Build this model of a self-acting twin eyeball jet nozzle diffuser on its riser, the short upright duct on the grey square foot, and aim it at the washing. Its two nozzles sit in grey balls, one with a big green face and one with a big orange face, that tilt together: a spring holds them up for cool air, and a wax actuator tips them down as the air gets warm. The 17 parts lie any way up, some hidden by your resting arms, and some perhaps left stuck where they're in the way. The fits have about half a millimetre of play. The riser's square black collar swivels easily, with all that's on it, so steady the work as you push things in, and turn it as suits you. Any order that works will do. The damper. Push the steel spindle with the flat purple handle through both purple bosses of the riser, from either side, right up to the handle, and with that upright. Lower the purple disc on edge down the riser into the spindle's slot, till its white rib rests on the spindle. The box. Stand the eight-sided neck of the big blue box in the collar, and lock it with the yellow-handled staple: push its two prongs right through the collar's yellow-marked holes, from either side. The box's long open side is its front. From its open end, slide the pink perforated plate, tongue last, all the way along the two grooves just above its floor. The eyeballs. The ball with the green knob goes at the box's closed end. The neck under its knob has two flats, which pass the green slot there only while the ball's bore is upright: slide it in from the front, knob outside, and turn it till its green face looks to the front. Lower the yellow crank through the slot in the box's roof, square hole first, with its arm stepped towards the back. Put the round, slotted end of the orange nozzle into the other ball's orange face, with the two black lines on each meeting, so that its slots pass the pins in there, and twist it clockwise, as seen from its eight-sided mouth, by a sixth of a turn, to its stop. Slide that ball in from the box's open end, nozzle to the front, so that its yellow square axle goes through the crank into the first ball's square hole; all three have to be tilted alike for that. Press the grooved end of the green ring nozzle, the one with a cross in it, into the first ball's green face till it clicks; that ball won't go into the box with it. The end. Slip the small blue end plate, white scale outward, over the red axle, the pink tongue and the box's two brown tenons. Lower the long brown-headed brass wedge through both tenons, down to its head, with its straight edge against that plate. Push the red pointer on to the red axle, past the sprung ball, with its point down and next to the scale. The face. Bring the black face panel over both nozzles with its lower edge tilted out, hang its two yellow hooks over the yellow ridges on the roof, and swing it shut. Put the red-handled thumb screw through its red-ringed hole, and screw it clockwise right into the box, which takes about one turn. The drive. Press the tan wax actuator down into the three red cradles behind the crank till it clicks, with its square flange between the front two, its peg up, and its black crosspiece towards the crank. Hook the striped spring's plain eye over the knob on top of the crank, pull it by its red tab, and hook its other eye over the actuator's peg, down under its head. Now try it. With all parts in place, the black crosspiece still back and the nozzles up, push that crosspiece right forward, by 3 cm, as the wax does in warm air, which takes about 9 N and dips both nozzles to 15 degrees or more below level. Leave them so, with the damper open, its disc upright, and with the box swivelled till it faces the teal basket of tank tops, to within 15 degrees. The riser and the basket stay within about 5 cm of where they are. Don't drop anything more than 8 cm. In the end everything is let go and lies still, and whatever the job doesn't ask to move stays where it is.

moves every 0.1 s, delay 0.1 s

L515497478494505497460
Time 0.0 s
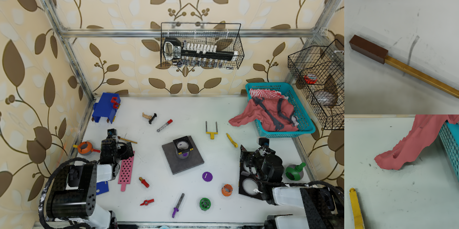C550 R588701366503530595600500496094 L433714377496562578599490513094

L530494455488509493460
L542491436484513492460
L548493427481514492475
L547504421477513495484
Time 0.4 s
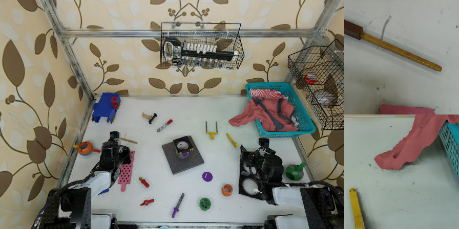C550 R588701366503530595600500496094 L442708367505566575599487504040

L544512415474512499500
L540514413475511503500
L534512415477509507500
L528506419483506510500
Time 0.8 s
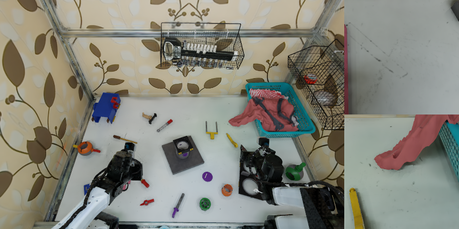C550 R588701366503530595600500496094 L461706343523577560597483485030

L524499426489504511500
L522492432496502511500
L520489438502500510500
L520488444507498509500
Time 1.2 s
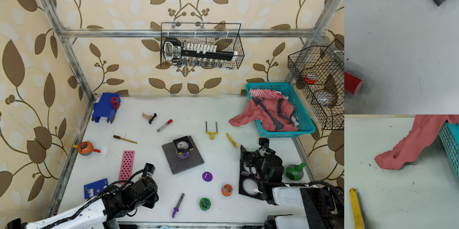C550 R588701366503530595600500496094 L477706316527585545593489465030

L521487448510498506500
L521486457513497502500
L522483464514498497500
L516484478512497495500
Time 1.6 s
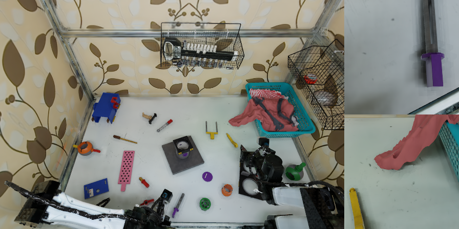C550 R588701366503530595600500496094 L489705291525585546587501451030

L511485489510497495500
L503488501508496496500
L499490506506496498500
L497492507505497499500
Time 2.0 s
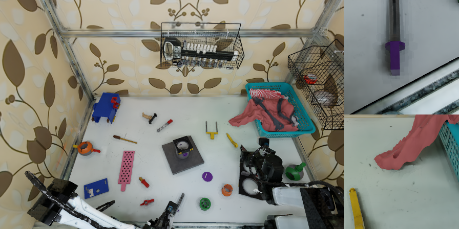C550 R588701366503530595600500496094 L492703287528582550588499452030

L497492507505498500500
L498493507505499500500
L498493507505499501500
L498494505504499501500
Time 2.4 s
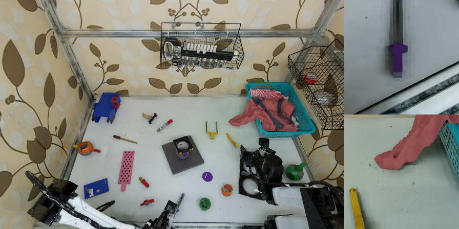C550 R588701366503530595600500496094 L492702288528581552589499453030

L498496504503499501500
L498499502
hold
hold
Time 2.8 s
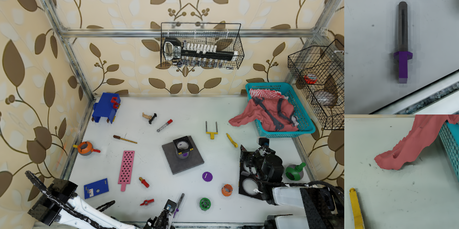C550 R588701366503530595600500496094 L492701289527579555589501454030

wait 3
L504508505
L507516510
L509524514500500499500
L510529516
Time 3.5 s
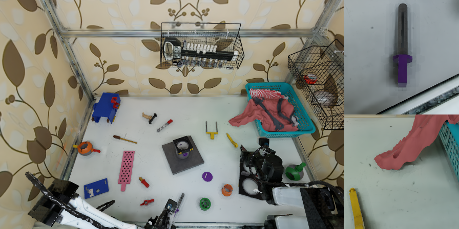C550 R588701366503530595600500496094 L493703290527579555590501456030

L512528515
L515526514500502498500
L515522512499503497500
L513520510499503497500
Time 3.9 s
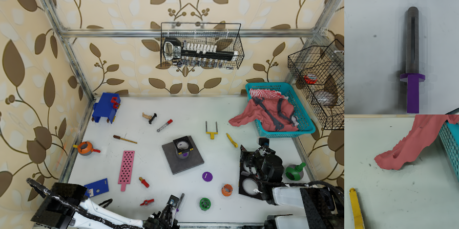C550 R588701366503530595600500496094 L494711296524579557590503457030

L512517508499503497500
L510516506499503498500
L509515505498503499500
L507514505498502499500
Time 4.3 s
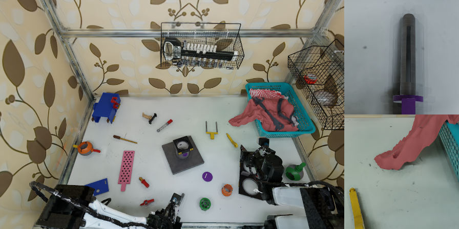C550 R588701366503530595600500496094 L497716300526578557590502456030

L505511503498502499500
L503510501498502499500
L502508500497502499500
L500508500497501500500
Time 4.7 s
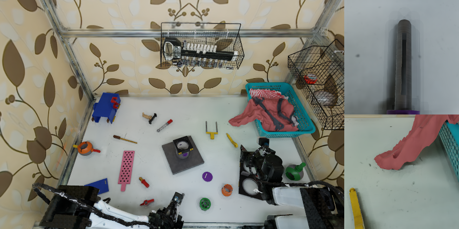C550 R588701366503530595600500496094 L498717301527577557590502456030

L499507499497501500500
L499508498497502501500
L499507498497502501500
L498507498497502501500
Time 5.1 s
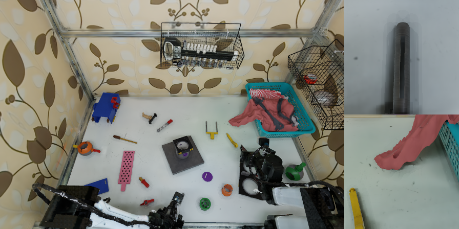C550 R588701366503530595600500496094 L499717301527577557590501456030

L498506499
L499504499
hold
hold
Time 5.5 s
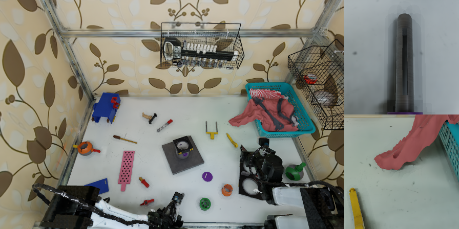C550 R588701366503530595600500496094 L498719301527579555589501454030

hold
hold
L500499500501499500470
L500499500501499500470
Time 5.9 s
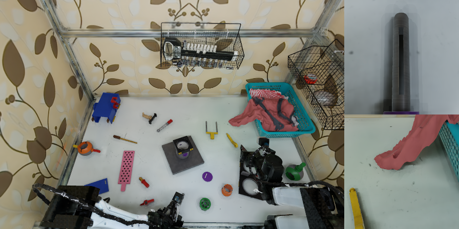C550 R588701366503530595600500496094 L498719301528579555589501454021

L500500501501499500488
L500499501501499500492
L500499500501499500492
L500499500501499500492
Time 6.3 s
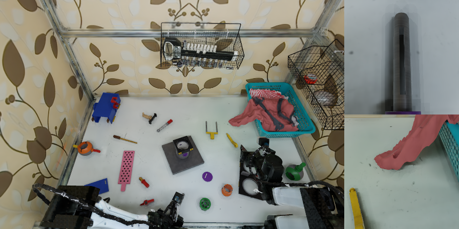C550 R588701366503530595600500496094 L498719301528579555589501454009

L499500501
hold
hold
hold
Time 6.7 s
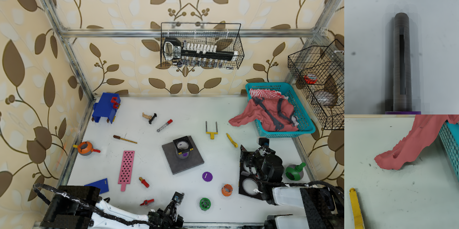C550 R588701366503530595600500496094 L498719301527579556589501455009

hold
L500491500
L500483500
L506472506500495499492
L514462512500490497492
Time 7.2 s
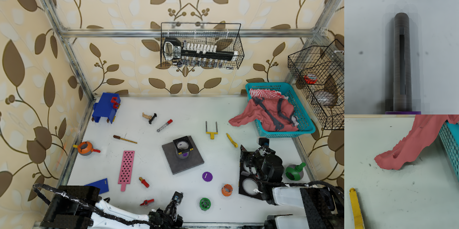C550 R588701366503530595600500496094 L497717301524579556590504456009

L527469528501477496492
L532482544502466498492
L534496554505459501492
L534498556507457501492
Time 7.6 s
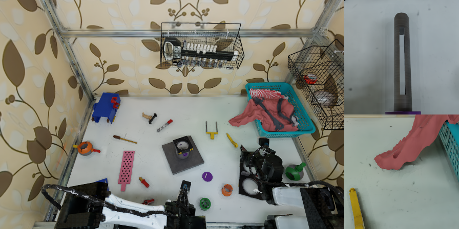C550 R588701366503530595600500496094 L508710310512579560597502478009

L534493556510457499492
L531491558512458498492
L510491551510469500492
L490492542508480502492
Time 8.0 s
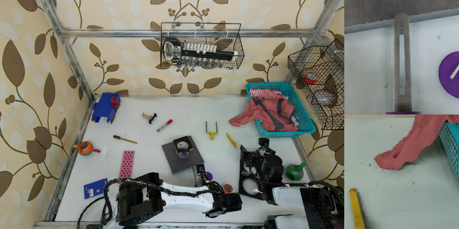C550 R588701366503530595600500496094 L525711328487575565598499521009

L479491528505489504492
L486491520504494503492
L494492512503498502492
L497494508502499502492
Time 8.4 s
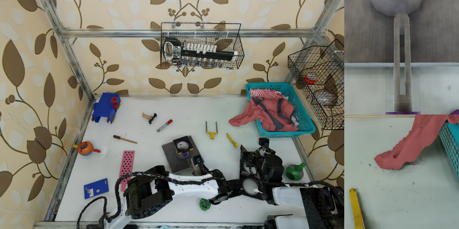C550 R588701366503530595600500496094 L521711336477572565594500534009

L497495506
L497495506
L497496506
L497496506
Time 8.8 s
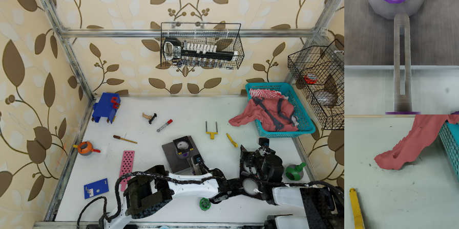C550 R588701366503530595600500496094 L522710336477572565594500534009

L497497505
L498498503
hold
hold
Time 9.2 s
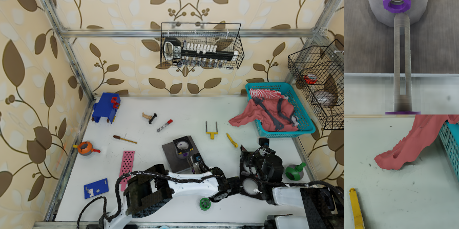C550 R588701366503530595600500496094 L521709338475571566594501535009

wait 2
L498499501500501499492
L496498503
L495498503
L495497503
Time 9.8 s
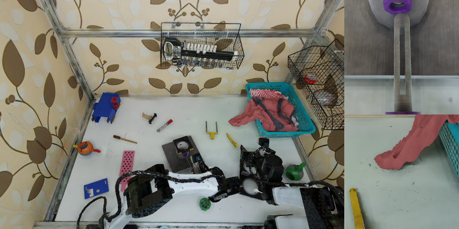C550 R588701366503530595600500496094 L520710338474571566594502534009

L497495501500501497492
L499494500500501496492
L500493500501501496492
L501491500501501496492
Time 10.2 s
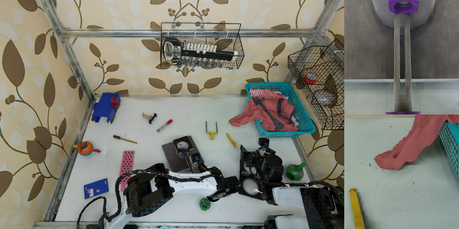C550 R588701366503530595600500496094 L519711339474571566594504534009

L501491500501500496492
L501491500501500496492
L501494500500500497492
L500498500
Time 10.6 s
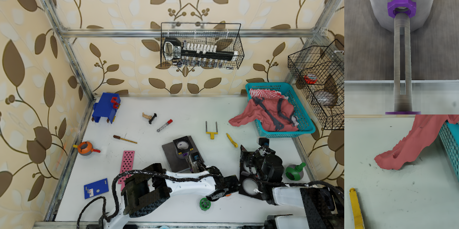C550 R588701366503530595600500496094 L519709339476571566594500534009

hold
L499502500
L499502499
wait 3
L499501500
L498500502499501502492
L498501503
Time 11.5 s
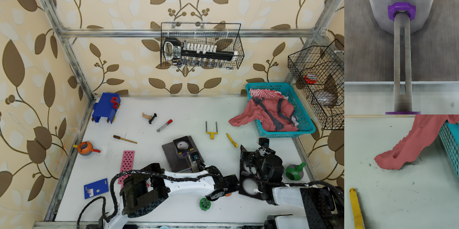C550 R588701366503530595600500496094 L519708339477571566594500533009

L499501503
L499501504
L499501504
L499501503
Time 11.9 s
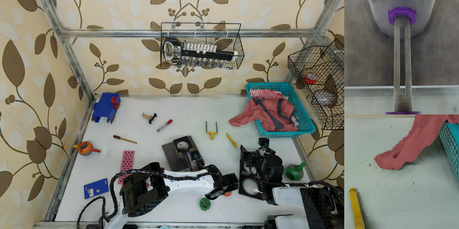C550 R588701366503530595600500496094 L518709340476571566594501533009

L500501502
hold
hold
L499501503
L499501506
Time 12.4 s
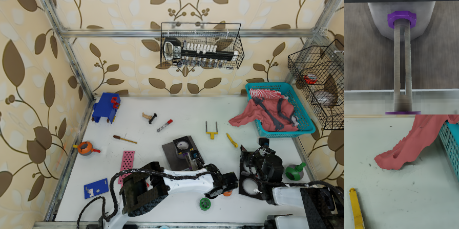C550 R588701366503530595600500496094 L518709341476571566594502533009

L498501507
L498501507
L498501507500500499492
L499501506
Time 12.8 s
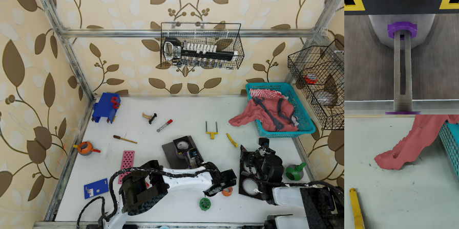C550 R588701366503530595600500496094 L517709343476571567594502533009

L499501506
L499501507
L498501506
L499500507500500500492
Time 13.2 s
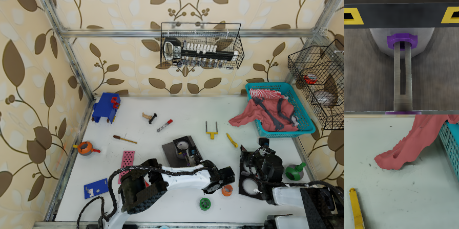C550 R588701366503530595600500496094 L517709345475570567594501533009

L499500507
L499501506
L499501507
L498501507
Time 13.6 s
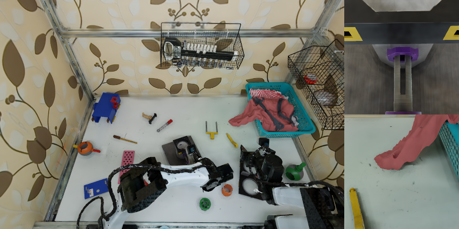C550 R588701366503530595600500496094 L516709348475570567594502533009

L498500506
L498500507
L498500507500500499492
L499500505
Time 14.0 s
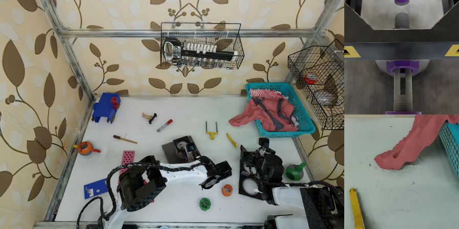C550 R588701366503530595600500496094 L515709350475570567594502533009

L499500505
L499500505
L499500505
L499500505
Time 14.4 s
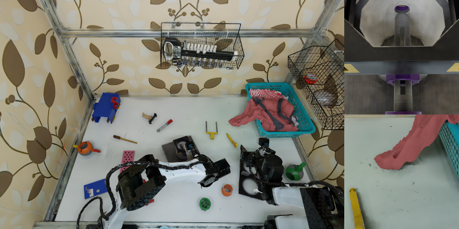C550 R588701366503530595600500496094 L514709352475570567594501533009

L499500505
L499500506
L499500507
L498500507498500499492
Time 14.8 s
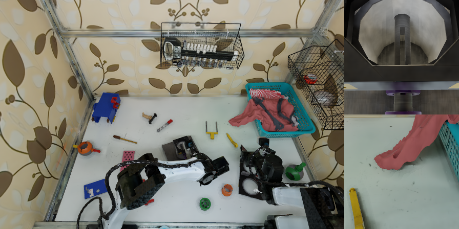C550 R588701366503530595600500496094 L514709354475569567594502533009

L499500505
hold
hold
L501500499
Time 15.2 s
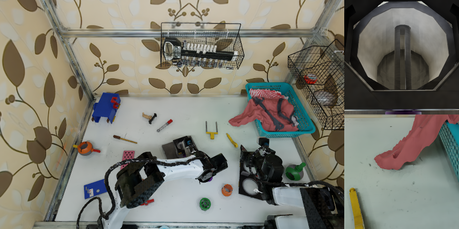C550 R588701366503530595600500496094 L513709356475570567594502533009

L502500498
L502500498
L501500499
L501500499
L501500498
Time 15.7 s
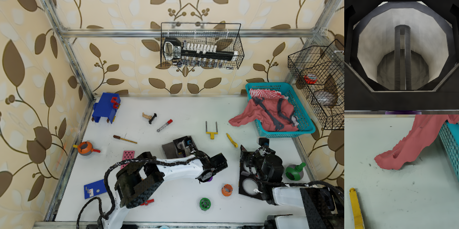C550 R588701366503530595600500496094 L513709356475570567594502533009

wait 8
L500499501
L498499504500500500492
L497497505502500500492
L496496507503499500492
L496496507
L496496507
L496496507
L496496507
L496496507
L500500500500500500492
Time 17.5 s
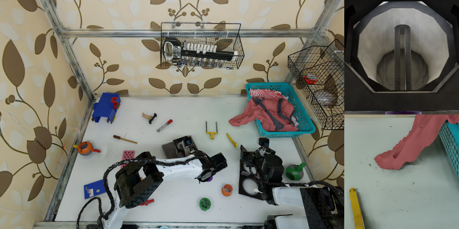C550 R588701366503530595600500496094 L513709356476571567594501534009

hold
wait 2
L500500500500500500514
L500500500500500500509
L500500500500500500506
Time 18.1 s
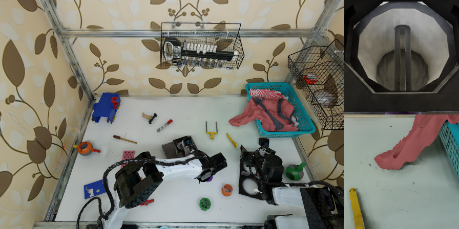C550 R588701366503530595600500496094 L513709356476571567594500534014

L502502498
L502503497
L502503497
L502503497
L501503498
L501503498
L501503498
L501503499
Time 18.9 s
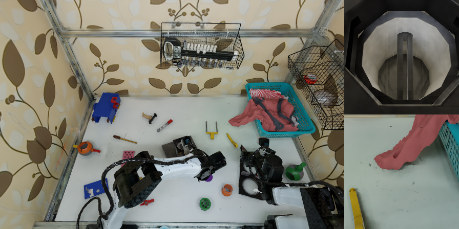C550 R588701366503530595600500496094 L512708356476571567594500534017

L500503499
L500503500
L499503500
L499503500
L499502500
L499502500
L499502500
L500502500
L500502500
L499502500
L499502500
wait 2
L503491491500500500540
L506481481499500500540
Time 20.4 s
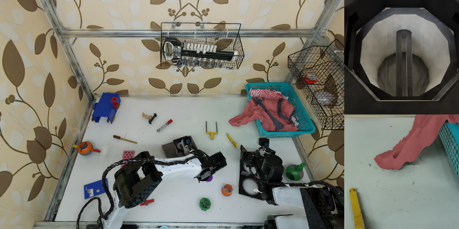C550 R588701366503530595600500496094 L512708356476571567594500534026

L507465473494510505534
L508451472489518507513
L503441474485526510507
L500434475482532511500
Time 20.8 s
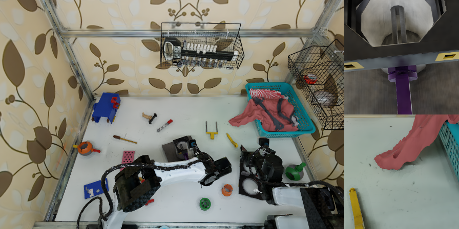C550 R588701366503530595600500496094 L515703348477574564597510523068

L500434475482537512500
L498438474482540513500
L498445473483543514500
L499448472484544513500
